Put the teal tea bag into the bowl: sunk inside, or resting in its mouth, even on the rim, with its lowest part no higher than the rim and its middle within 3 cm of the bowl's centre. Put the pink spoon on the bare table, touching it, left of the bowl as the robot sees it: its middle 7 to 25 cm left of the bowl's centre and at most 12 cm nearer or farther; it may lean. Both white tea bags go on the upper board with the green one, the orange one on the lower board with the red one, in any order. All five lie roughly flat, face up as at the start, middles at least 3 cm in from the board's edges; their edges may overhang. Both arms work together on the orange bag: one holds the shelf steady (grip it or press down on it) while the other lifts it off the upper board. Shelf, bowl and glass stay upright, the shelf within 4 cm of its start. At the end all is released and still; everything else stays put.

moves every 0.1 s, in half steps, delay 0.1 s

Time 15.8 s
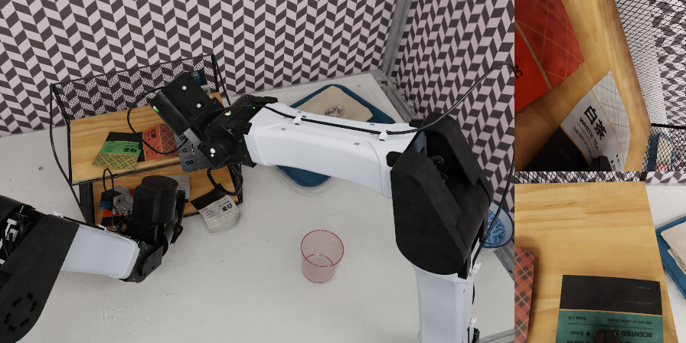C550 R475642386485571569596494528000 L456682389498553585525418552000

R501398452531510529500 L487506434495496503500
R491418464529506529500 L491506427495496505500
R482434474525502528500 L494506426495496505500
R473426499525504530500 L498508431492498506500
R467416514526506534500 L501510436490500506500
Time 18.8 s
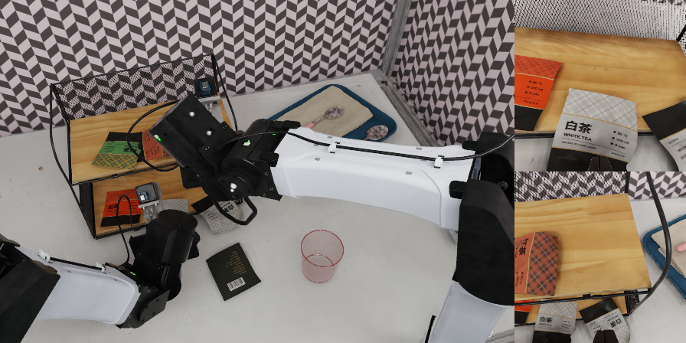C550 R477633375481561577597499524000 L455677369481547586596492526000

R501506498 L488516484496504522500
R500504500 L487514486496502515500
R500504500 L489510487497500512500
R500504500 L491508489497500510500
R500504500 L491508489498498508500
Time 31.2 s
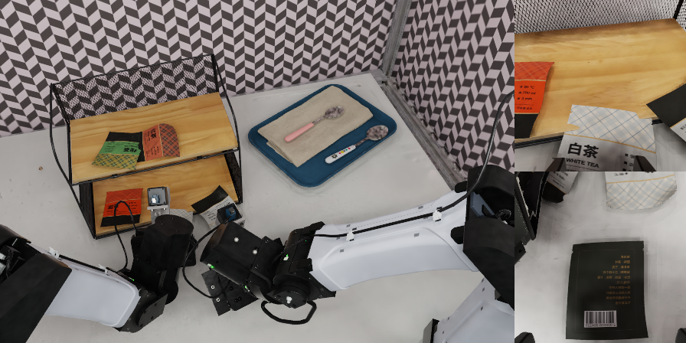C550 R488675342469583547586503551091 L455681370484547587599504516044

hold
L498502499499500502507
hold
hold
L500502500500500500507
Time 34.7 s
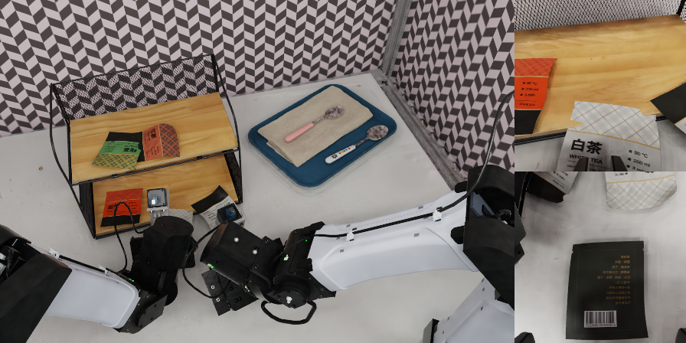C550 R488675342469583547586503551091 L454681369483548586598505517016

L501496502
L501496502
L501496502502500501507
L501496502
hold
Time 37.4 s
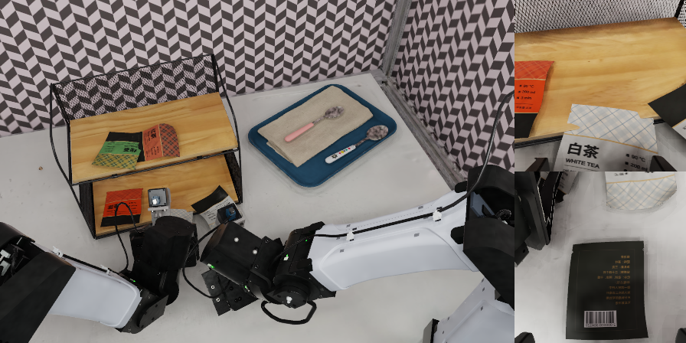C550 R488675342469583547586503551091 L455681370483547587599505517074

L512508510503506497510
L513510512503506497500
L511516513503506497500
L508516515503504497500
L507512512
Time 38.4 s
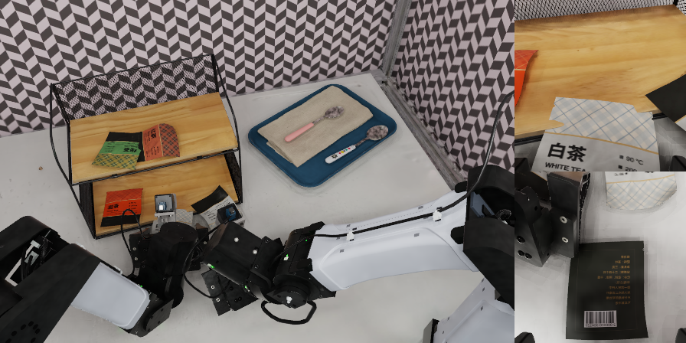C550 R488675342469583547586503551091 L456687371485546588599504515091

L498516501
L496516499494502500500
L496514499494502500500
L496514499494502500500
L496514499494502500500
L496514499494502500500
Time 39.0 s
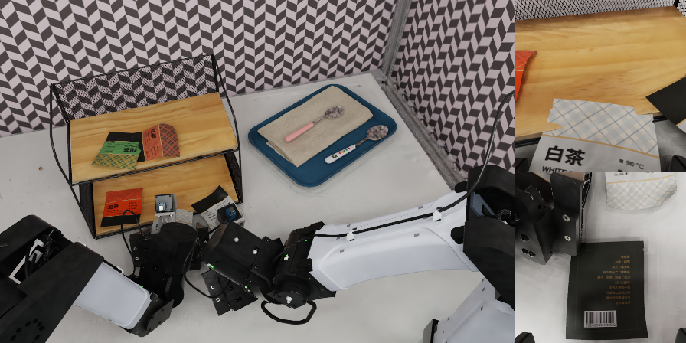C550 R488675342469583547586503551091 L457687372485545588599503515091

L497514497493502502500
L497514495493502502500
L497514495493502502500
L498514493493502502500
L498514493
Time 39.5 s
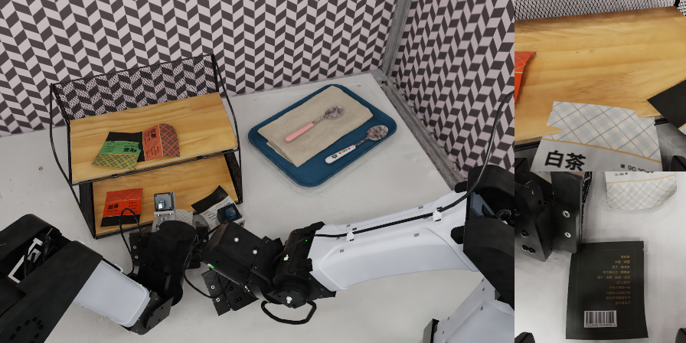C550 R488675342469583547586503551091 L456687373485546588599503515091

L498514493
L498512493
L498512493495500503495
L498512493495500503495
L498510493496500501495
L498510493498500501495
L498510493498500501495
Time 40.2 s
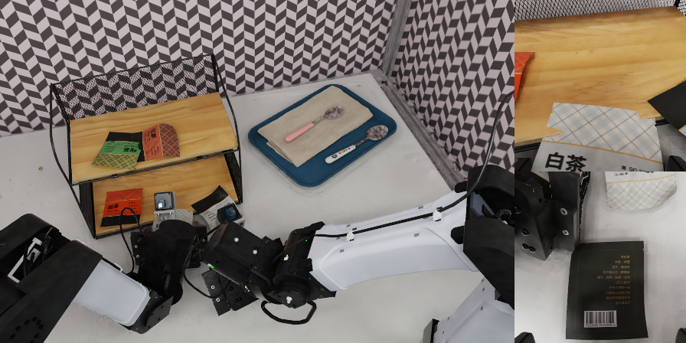C550 R488675342469583547586503551091 L456687373486546588599503515085

L498510493498500501495
L498510493498500501495
L498510493498500501495
L498510493498500501495
L500510494498500501495
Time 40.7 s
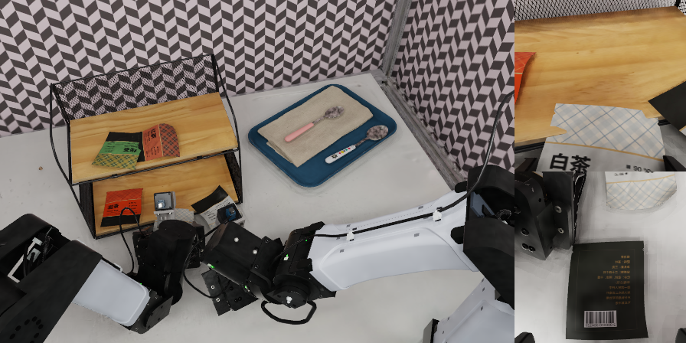C550 R488675342469583547586503551091 L456687373485546588599503515078

L500510494498500501495
L499510496498500501495
L499510496498500501508
L497508495
L499508496
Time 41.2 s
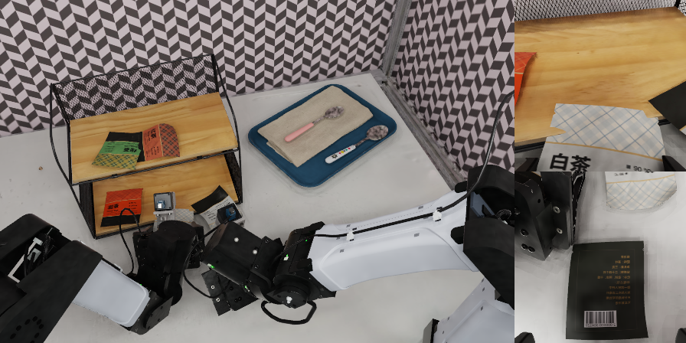C550 R488675342469583547586503551091 L456687373485545588599503515077

L499508496
L499508496
L497508495
L497508495
L497508495
L497508495
L497508495
L497508495
L497508497
L497508495
L497508495
L497508495
L499498496501500498500
L501486496505500497500
L502474492503500497500
L501460490501498498500
L499452487496498501500
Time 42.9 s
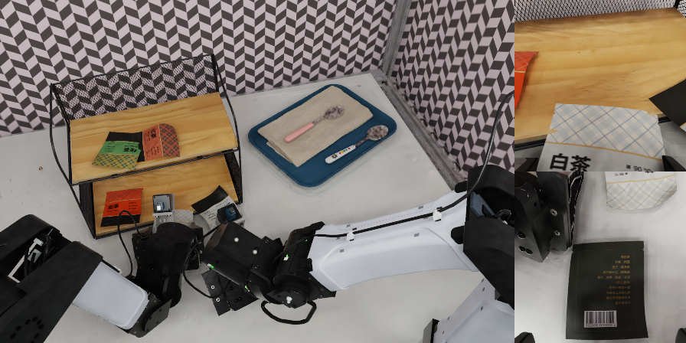C550 R488675342469583547586503551091 L456687372486545588599503514077

L501442488498500501500
L503444497
L505446504507500498500
L509446513511500497500
L510444517514500496500
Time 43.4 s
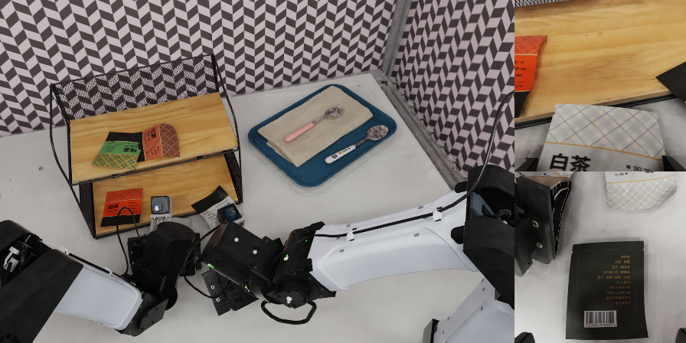C550 R488675342469583547586503551091 L454687368484552584599507514077

L512444518516500496500
L511444520516500494500
L511448520516500496500
L511450522516500494500
L510450524517500492500
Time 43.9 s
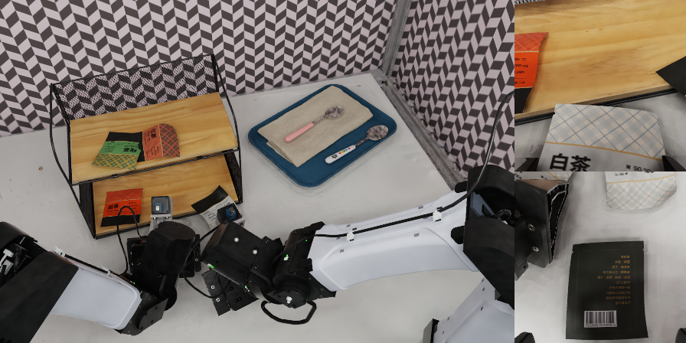C550 R488675342469583547586503551091 L454687367484554583599509513077

L510454524517498492500
L509462521515498492500
L507472519512498493500
L503480511510498494500
L500488506507498498500
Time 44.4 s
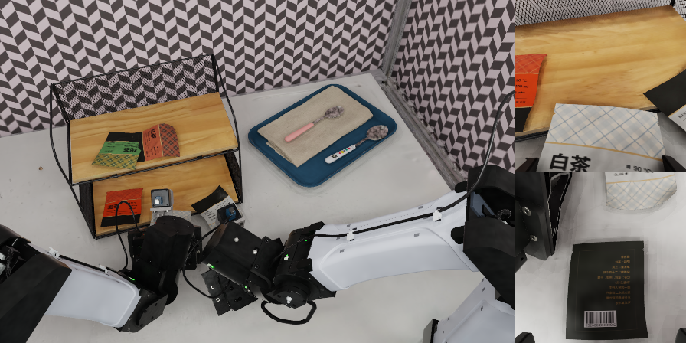C550 R488675342469583547586503551091 L456682369486549586599506513077

L499494504
hold
hold
hold
hold
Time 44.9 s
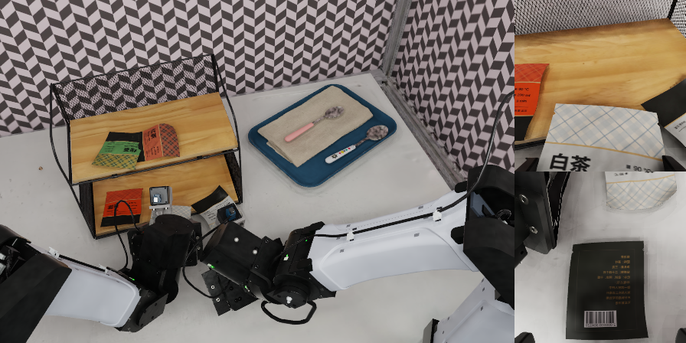C550 R488675342469583547586503551091 L456680370485547587599504514077

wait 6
L500486484494504498500
L500470469492510498500
L498448454488514499500
L500442442486516498500
L499450435481518501500
L499484444478514504500
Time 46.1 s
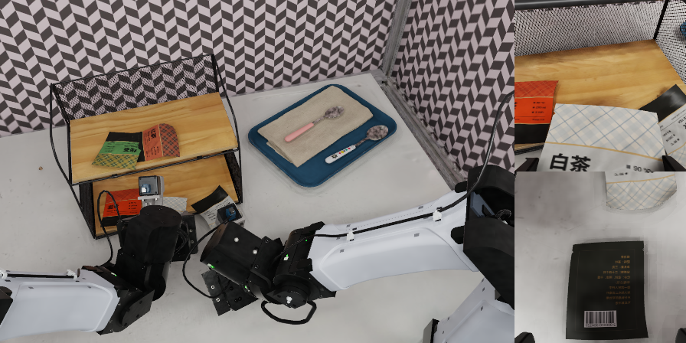C550 R488675342469583547586503551091 L456667366490546588599501511077

L500490446470516510500
L504488449463518515500
L506480456465516513500
R486498513501498502500 L516454473473516507500
R473494524503494505500 L520454481474516505500
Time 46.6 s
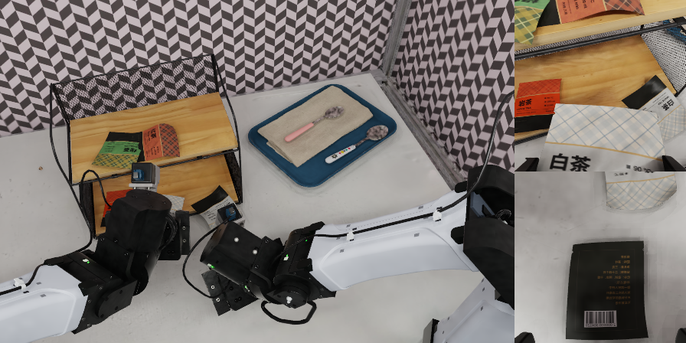C550 R488675342469583547586503551091 L456656359495554584600505503077

R459492534504492509500 L525452486474518505500
R458492532504492509500 L521466485476514504500
R463504527504494509500 L521464493480516505500
R469518522502496509500 L524464504481516503500
R473528524502500507500 L529452516482518503500
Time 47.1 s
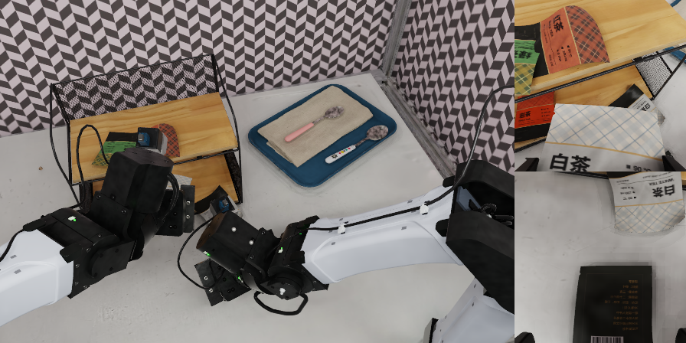C550 R484674347465580548585505553091 L460643360500560580600505496077

R480526519500500506500 L525474515483514502500
R488526513499500502500 L517504530482512505500
R495530509 L512526547480510505500
R501540504497498497500 L514524570482510505500
R504538501 L512520553487508503500
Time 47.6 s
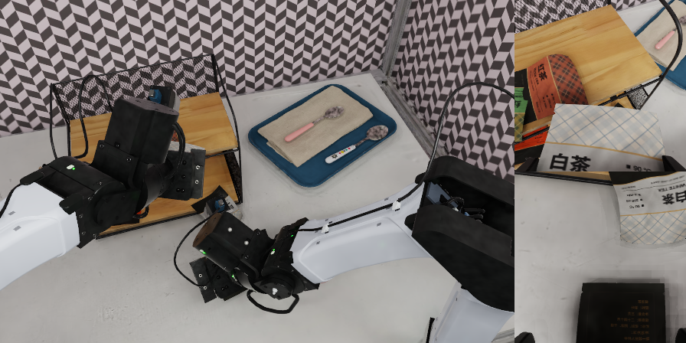C550 R481678349464579549585506552091 L465633369505562578599505489077

R508538500496498493500 L510520553487508501500
R511536499496500493500 L511526559487508503500
R515542498494500490500 L511528582487506501500
R515538498494500490500 L508534562487506503500
R513530499496500493500 L507538558485506502500
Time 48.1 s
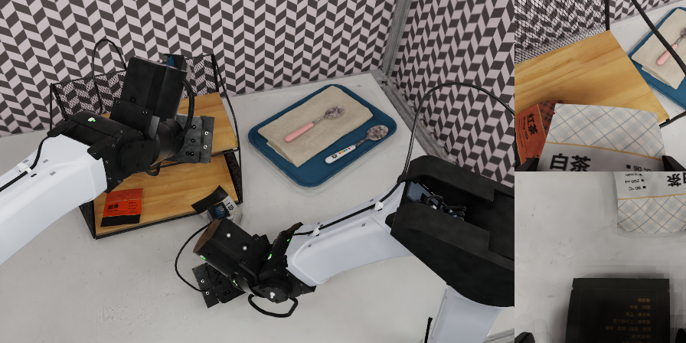C550 R483683349467581548585504552091 L467632384507564577599505488077

R508520500 L508534562485506502500
R508518500 L509528579487506501500
R508518500 L504536559487504501500
R508518500 L502552554487504503500
R506516500 L505556551487502501500
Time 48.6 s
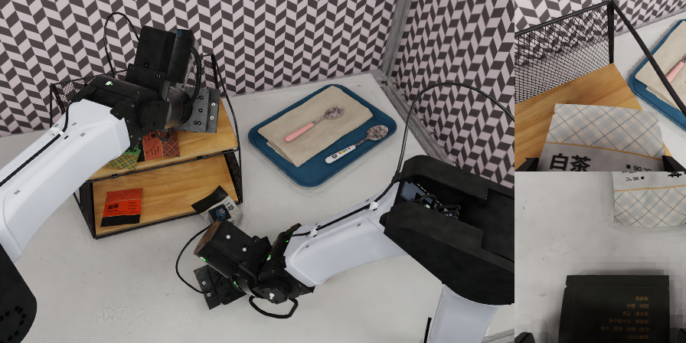C550 R483684349468582548585503552091 L469633398507565576599505487077

R505512497 L507550558492502500500
R505512495 L505556551492502498500
R507512496 L504556538494502498500
R507512496 L505550533
R508512494 L507542527497502497500
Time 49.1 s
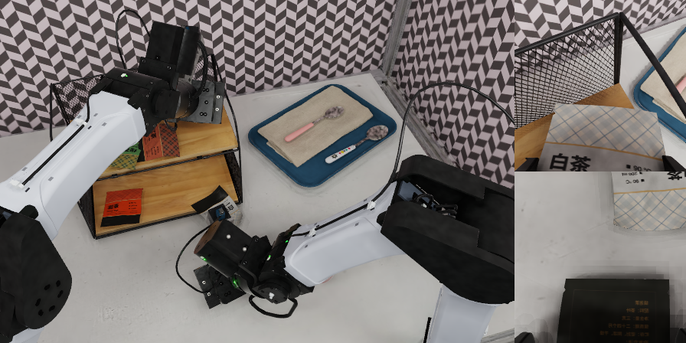C550 R483684350467581548585503552091 L470638408507565576599505487077

R508512494 L505538520
R508512494 L502542509494502498500
R508512494 L503546505492502498500
R508512494 L502552501490502499500
R508510494 L501558498489502501500
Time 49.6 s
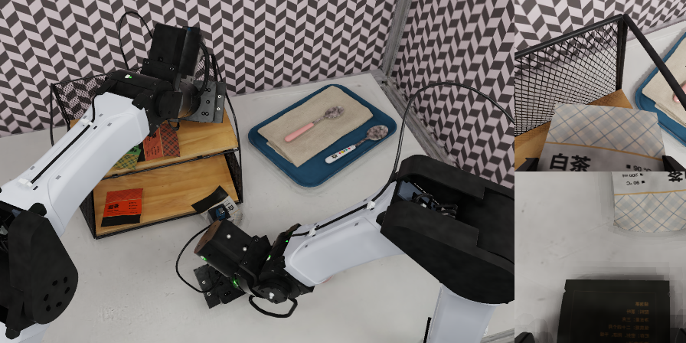C550 R483684350467581549585503552091 L470639410506564576599505488077

R510512494 L501560498489502501500
R510512494 L501550498490502499500
R508510494 L502536501492502498500
R510512494 L503530503494502498500
R510510494 L503530503494502498500
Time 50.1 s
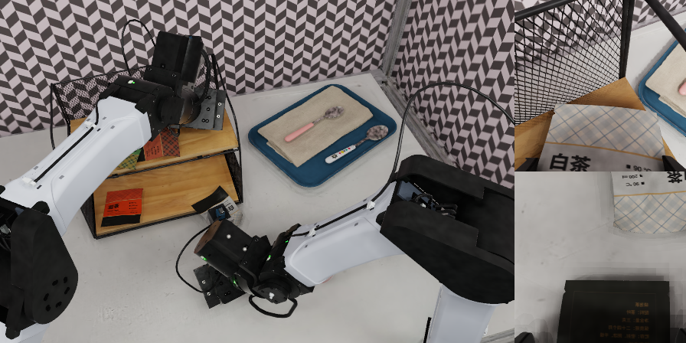C550 R483684350467581549585503552091 L469643409506566575599506488077

R510512494 L503530503494502498500
R510512494 L503530503494502498500
R510512494 L503530503494502498500
R508510494 L501528502
R508512494 L502520501
R510512494 L504510499
R510512494 L502504499
R508510494 L502504499
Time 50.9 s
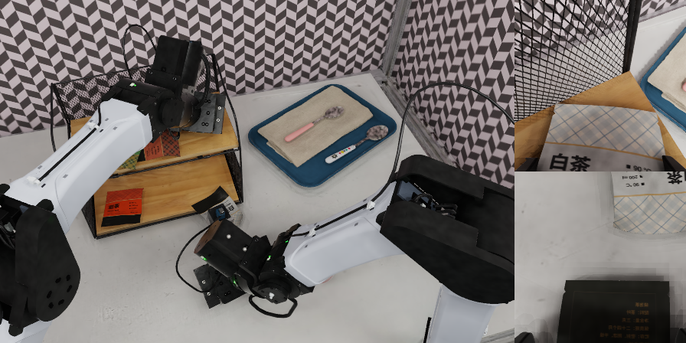C550 R483684350467581549585503552091 L469646410506568573599505487077

R508512494 L502502499
R510512494
R510512494
R510512494497500497495 L500502500500500500514
R508510494497500497495 L500502500500500500508
R508510494495500496495
R507510491495500496495 L503502497
R505510491495498496495 L501502496
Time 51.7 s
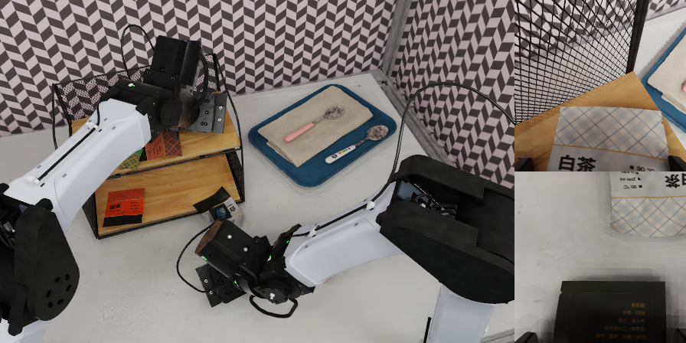C550 R483685350468581550586502552085 L469646410507568573599504487085

R505510491495498496495 L501502496
R503510488494498498495 L499502496
R501510488494498498495 L499502496
R499510487494498498495 L499502496
R499508487494496498495 L499502496
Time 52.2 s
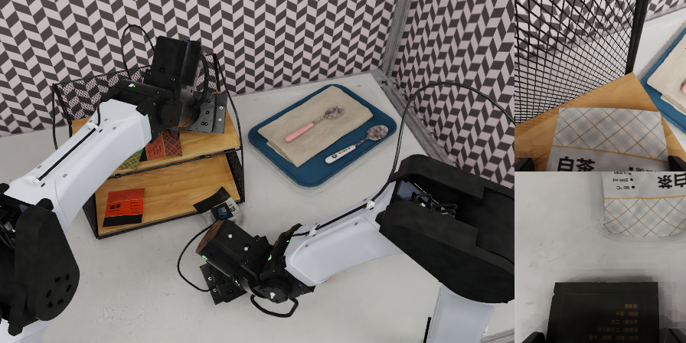C550 R484685351469581550586501551077 L469646410507567574599504487085

R499508487492496500495 L499502496
R497508487492496500495 L499502496
R498508485492496500495 L499502496
R496508484492496500495 L499502496
R496508484492496500495 L499502496
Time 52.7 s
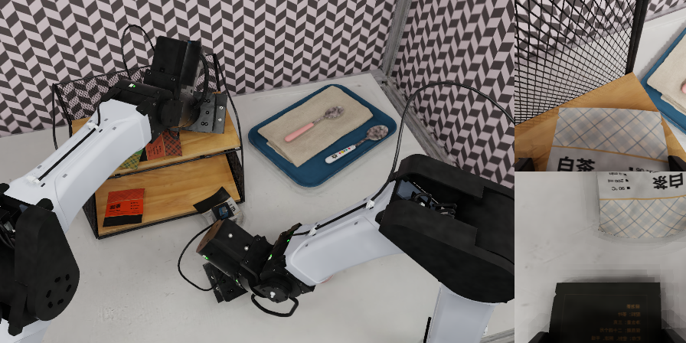C550 R485685352470581551586500550070 L469646410507567574599504487085

R496508484492496500495 L499502496
R496508486492496500509 L499502496
R497508487492496500500 L503476511512500495500
R497508487492496500500 L507448527524502490500
R496508484492496500500 L510438532528502487500
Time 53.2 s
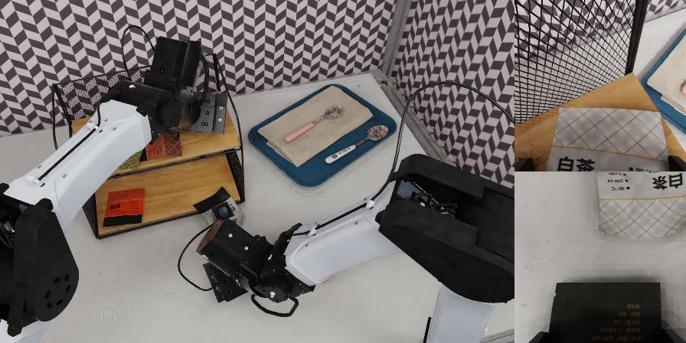C550 R485685352470581551586500550070 L469646410507567574599504487085

R496508484492496500500 L502438523524502490500
R496508484492496500500 L493438510519502493500
R497508487492496500500 L481414495514500494500
R497508487492496500500 L469392483512496493500
R496508486492496500500 L451384474511482489500
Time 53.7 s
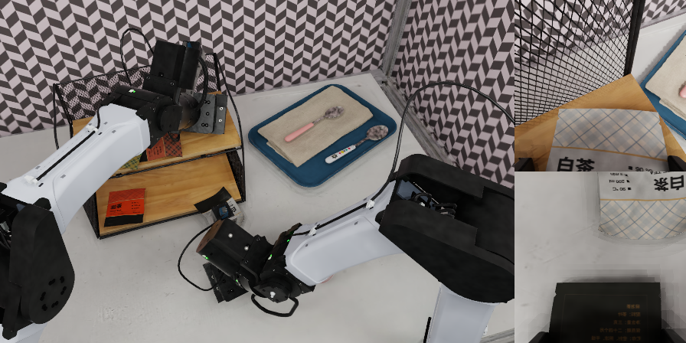C550 R485685352470581551586500550070 L469646410508565575599503487085

R496508484492496500500 L434384467513468483500
R496508484492496500500 L418408461509456482500
R496508484492496500500 L408436456505450483500
R497508487492496500500 L425452471506458485500
R497508487492496500500 L426460469504458487500
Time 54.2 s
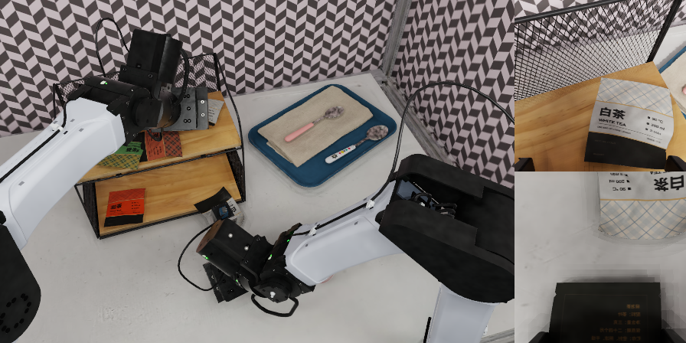C550 R485685352470581551586500550070 L461638400500568573600498502085

R496508486492496500500 L422460466504456485500
R496508484492496500500 L433454473508462488500
R496508484492496500500 L428450470508460488500
R496508484492496500500 L429448470510460488500
R497508487492496500500 L433456471507462490500
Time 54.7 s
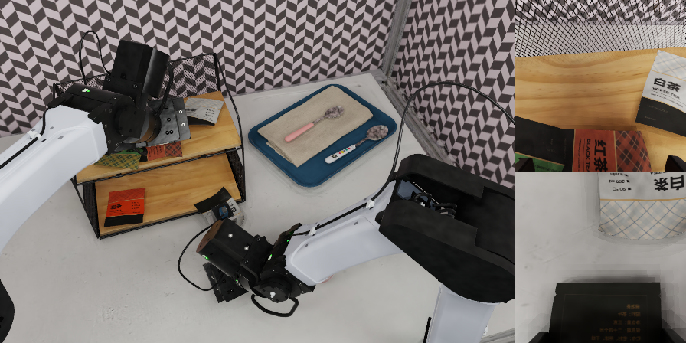C550 R485685352470581551586500550070 L451640391488573567597495523085

R497508487492496500500 L437456474507464490500
R497508487492496500500 L443456480508470492500
R496508484492496500500 L447460481508472492500
R496508484492496500500 L452458485510476494500
R496508484492496500500 L457456492510478494500
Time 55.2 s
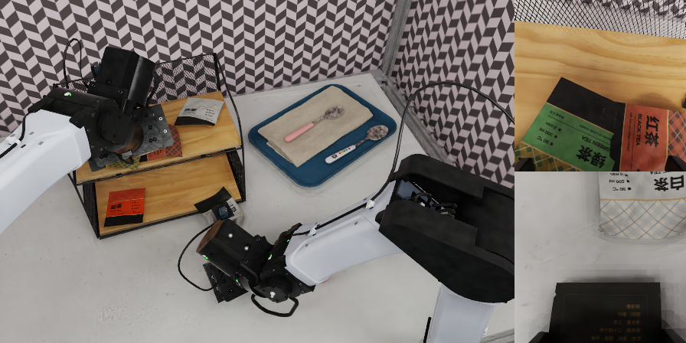C550 R485685352470581551586500550070 L444641384481577561592493538085

R497508487492496500500 L464454496511482497500
R496508486492496500500 L465454499511486497500
R496508484492496500500 L465454499513488499500
R496508484492496500500 L464454496513488499500
R497508487492496500500 L464454496511488499500
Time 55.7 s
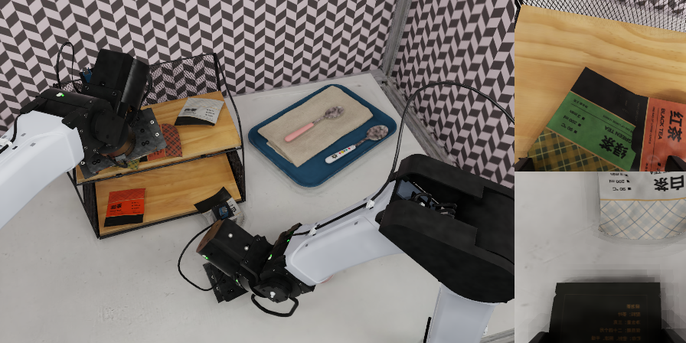C550 R485685352470581551586500550070 L441641381478579558590494543085

R497508487492496500500 L468454502513490499500
R496508484492496500500 L473454507513492499500
R496508484492496500500 L476454510515492500500
R496508484492496500500 L478452511515492498500
R497508487492496500500 L480452511515492498500
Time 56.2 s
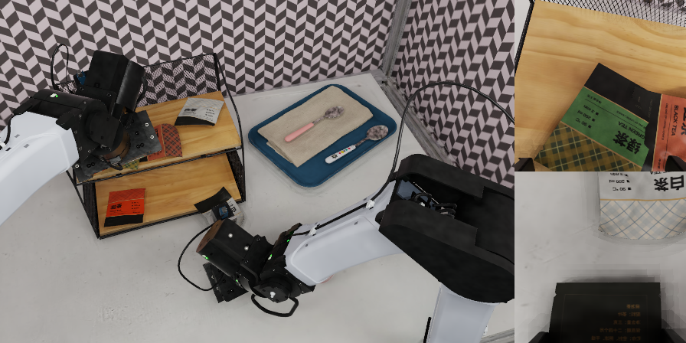C550 R485685352470581551586500550070 L439641380477579556589494544085

R497508487492496500500 L480452511515492498500
R496508486492496500500 L482456512515494500500
R496508484492496500500 L489464511513496499500
R496508484492496500500 L497474512511498499500
R496508484492496500500 L501484511507500498500
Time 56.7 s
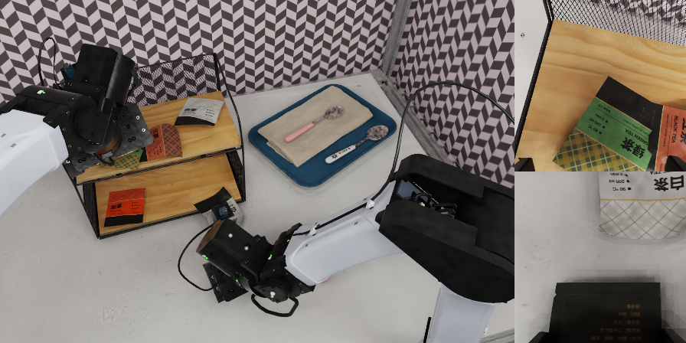C550 R485685352470581551586500550070 L436637380475577559588493547085

R497508487492496500500 L502492507
R497508487492496500500 L503496505
R497508487492496500500
R496508484492496500500
R496508484492496500500 L502504501
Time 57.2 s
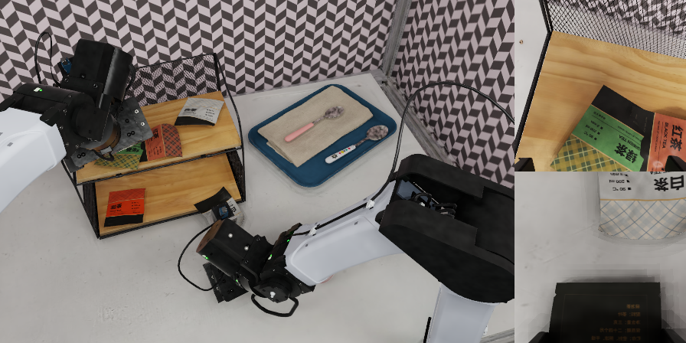C550 R485685352470581551586500550070 L436635381476575561588491547085

R496508484492496500500 L502504501
R497508487492496500500 L502504501
R497508487492496500500 L502504501
R498508485492496500500 L502504501
R496508484492496500500 L502504501
R496508484492496500500 L502504501
R484496491496496507500 L503504519498506501495
R472486496498496514500 L504504538496514501495
R474480497498496514500 L499506562502514501495
R476476496499496512500 L494520573502512501495
R492466492495496503500 L491546554499508502495
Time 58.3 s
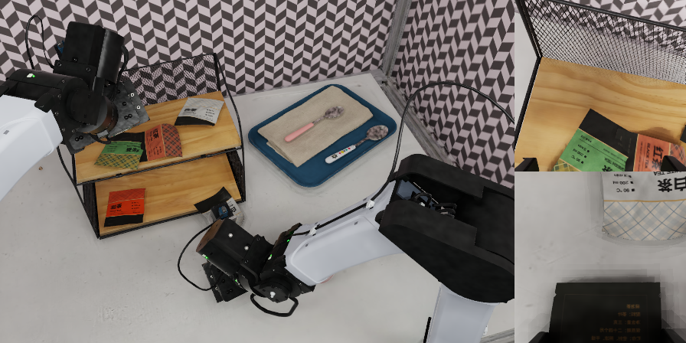C550 R484685351469580550586502551070 L436631388479573565589487544079

R504456487493498496500 L494560538499506502495
R504446487493498496500 L496566515495504503495
R499436496 L496570505493504502495
R493440504505500505500 L499554504493504502495
R484442512510502509500 L499552504495504503495
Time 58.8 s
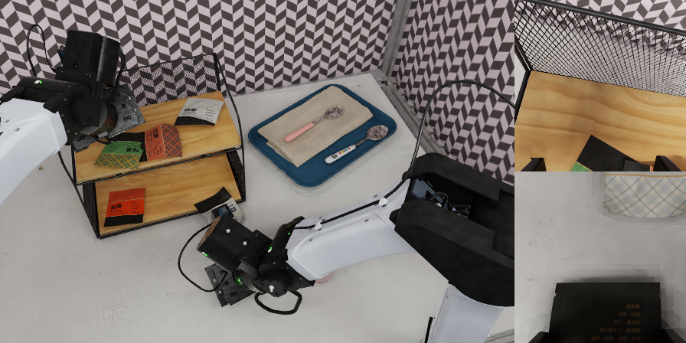C550 R486684348473586543585501553070 L433638394479573566589486544070

R479444517511502511500 L501548504495504503495
R476444518513502514500 L502550501495504503495
R474442520515502514500 L501546498493504504495
R474442520515502514500 L499544496491504504495
R476448520513502514500 L500542494491504504495
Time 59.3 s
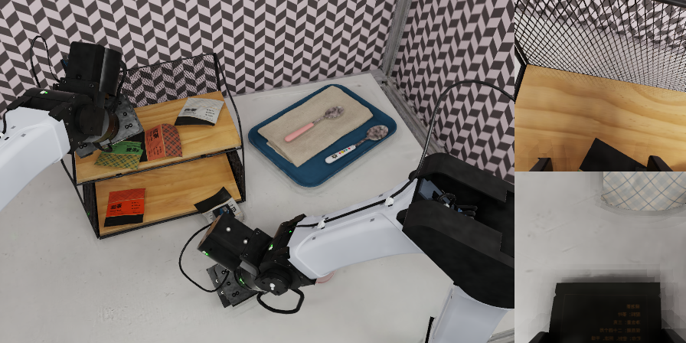C550 R487682347473587542585501553070 L433642394479573566589486543061

R483462516512502510500 L501548490489502503495
R493484510507502504500 L501552488488502505495
R498496506 L501548490489504503495
R497498503 L500542492491504504495
R496500501 L502536494491502504495
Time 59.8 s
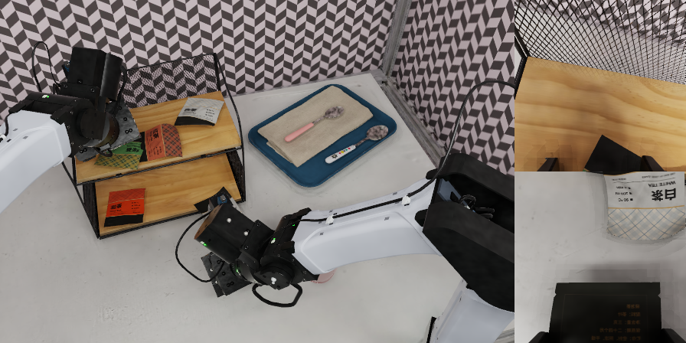C550 R485677349469583546585503552070 L432644393479574564589488544052

L502532494493502502500
L502530494493502502500
L502532494493502502500
L502528494493502502500
L502526494493502502500
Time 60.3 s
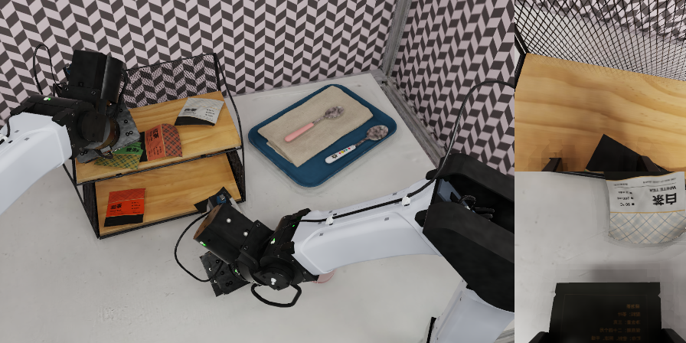C550 R484676350468582547585503552070 L432645393479574564589488543049

L502526492491502502500
L502526492491502502500
L502524492491502502500
L502524492491502502500
L502524492491500502500
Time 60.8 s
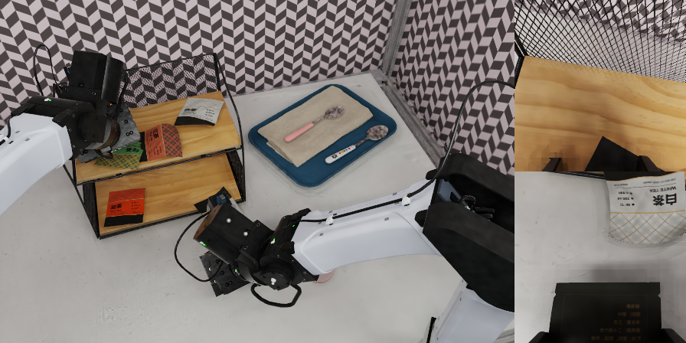C550 R484676350468582547585503552070 L432645393479573565590488543049

L502524492492500500500
L500524492492500500500
L500522492492500500500
L500522492492500500500
L500522492492500500500
L500522494494500500500
L500522494494500500500
L500522492492500500500
L500522492492500500500
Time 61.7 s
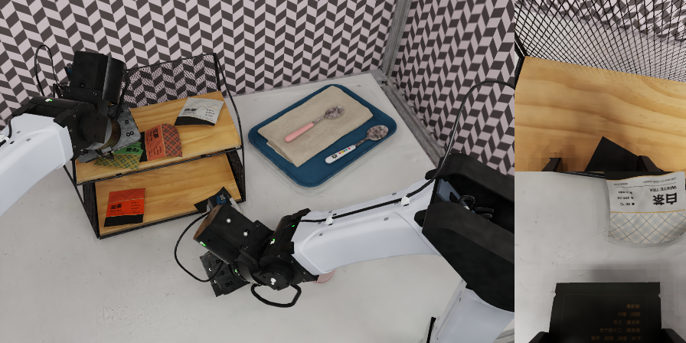C550 R484677350468582547585503552070 L432645393478573565590489543049

L500522492492500500500
L500522494492500500500
L500520494492500500500
R511480499498506499507 L500520494494500500500
R519458499496512501500 L500520494494500500500
R537416496494518500500 L500520494494500500500
R552376494493522502500 L500522492492500500500
R574386496492520500500 L500522492492500500500
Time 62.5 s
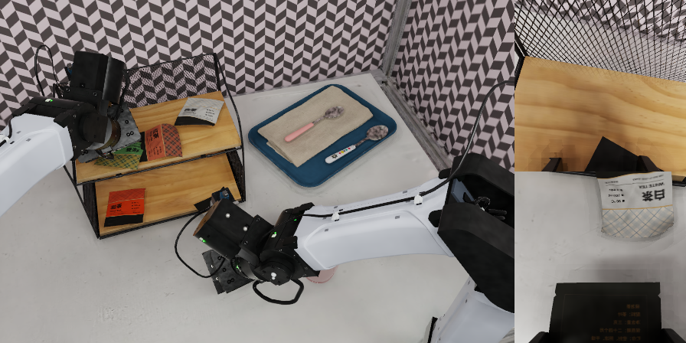C550 R486671349470584546587504548070 L432645393478573565590489543049

R597422494490518491500 L500522492492500500500
R612468492486516482500 L500520494492500500500
R615494490484514481500 L500520494492500500500
R612500494485512487500 L500520494494500500500
R613506496486510492500 L500520494494500500500
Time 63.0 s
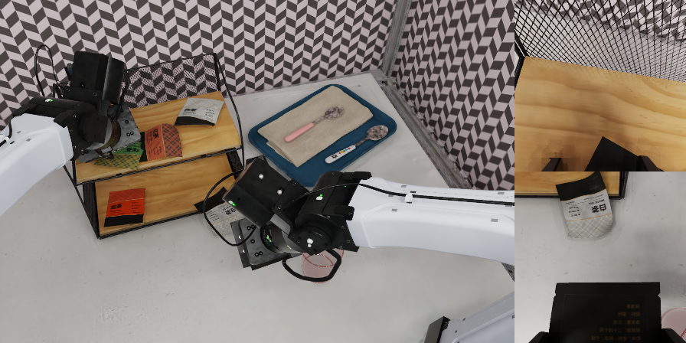C550 R500656350476585546592505538070 L432645393478573565590489543049

R585510492490504493500 L500520494494500500500
R579512491490502493500 L500522492492500500500
R581512493490502493500 L500522492492500500500
R595512495490504493500 L500522492492500500500
R574508494491502493500 L500522492492500500500
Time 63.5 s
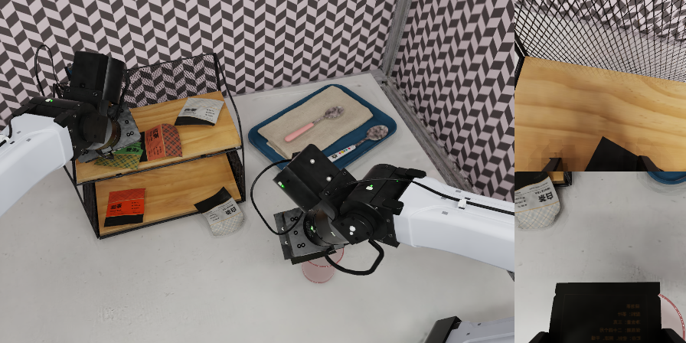C550 R517656352481588544595505530070 L432645393478573565590489543049

R571508491491498495500 L500520494492500500500
R577510492489498495500 L500520494492500500500
R593512495489502495500 L500520494494500498500
R567510490491498495500 L500520494494500498500
R561510488490496497500 L500520494494500500500
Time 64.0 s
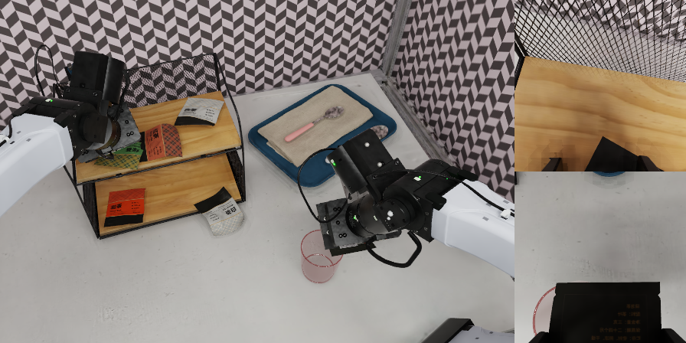C550 R533656355486589543597504522070 L432645393478573565590489543049

R567512492490498497500 L500522492492500500500
R586512497490504497500 L500522492492500500500
R563510490492498498500 L500522492492500500500
R557510489492496498500 L500520492492500500500
R560510492492498500500 L500520494492500500500
